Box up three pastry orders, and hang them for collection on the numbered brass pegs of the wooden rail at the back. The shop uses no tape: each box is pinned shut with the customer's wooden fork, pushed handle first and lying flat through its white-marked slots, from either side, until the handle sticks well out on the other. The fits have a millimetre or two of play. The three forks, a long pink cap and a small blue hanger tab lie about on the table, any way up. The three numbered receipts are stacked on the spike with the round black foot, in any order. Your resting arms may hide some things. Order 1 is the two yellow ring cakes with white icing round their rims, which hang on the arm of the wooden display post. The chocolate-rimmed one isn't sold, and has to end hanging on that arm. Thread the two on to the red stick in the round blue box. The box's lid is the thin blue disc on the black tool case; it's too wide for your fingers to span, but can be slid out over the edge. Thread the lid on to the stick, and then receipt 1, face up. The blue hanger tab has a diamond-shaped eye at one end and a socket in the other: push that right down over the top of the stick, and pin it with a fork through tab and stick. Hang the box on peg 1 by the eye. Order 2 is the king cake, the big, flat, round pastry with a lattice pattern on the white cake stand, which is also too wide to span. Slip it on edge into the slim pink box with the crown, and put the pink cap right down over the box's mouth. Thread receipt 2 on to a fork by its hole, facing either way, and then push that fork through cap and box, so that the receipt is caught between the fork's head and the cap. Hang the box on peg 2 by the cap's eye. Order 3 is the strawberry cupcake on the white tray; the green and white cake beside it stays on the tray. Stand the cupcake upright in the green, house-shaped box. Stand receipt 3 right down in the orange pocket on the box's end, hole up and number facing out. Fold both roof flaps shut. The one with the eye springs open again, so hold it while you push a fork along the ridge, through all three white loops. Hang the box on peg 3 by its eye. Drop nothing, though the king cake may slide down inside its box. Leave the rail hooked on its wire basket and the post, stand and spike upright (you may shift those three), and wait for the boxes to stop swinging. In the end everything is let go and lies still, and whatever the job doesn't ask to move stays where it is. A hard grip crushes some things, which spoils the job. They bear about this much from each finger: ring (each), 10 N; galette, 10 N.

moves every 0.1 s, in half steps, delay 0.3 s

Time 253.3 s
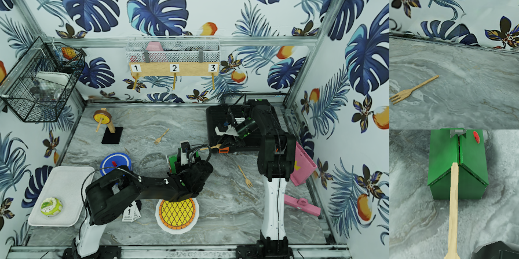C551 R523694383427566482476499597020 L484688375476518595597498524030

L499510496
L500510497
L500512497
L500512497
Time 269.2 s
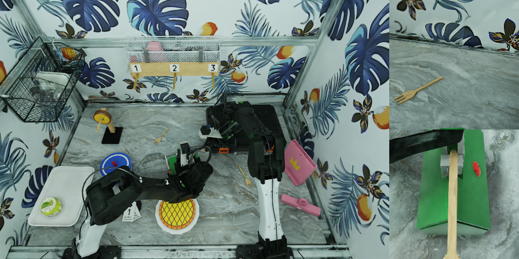C551 R508696381430568479471501596020 L483688375474516595596499527030

R496494501 L504510502
R496496501 L504510502
R496496501 L504510502
R498496501 L507510502
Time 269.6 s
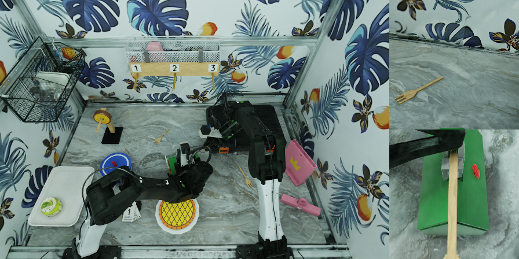C551 R508695381430568479472500596020 L483688375474516595596499527030

R498498501 L507510502
L507510502496504501500
L507510502496504501500
L507510502496504501500
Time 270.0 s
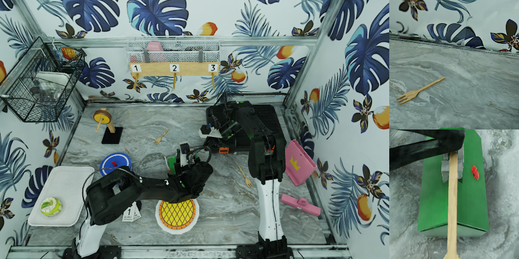C551 R507695381429567479472500596020 L483688375473516595596499527030

L508510504496504501500
R497500502 L510510503496504501500
R495500504 L510510503496506501500
R491500502 L510510503496506501500
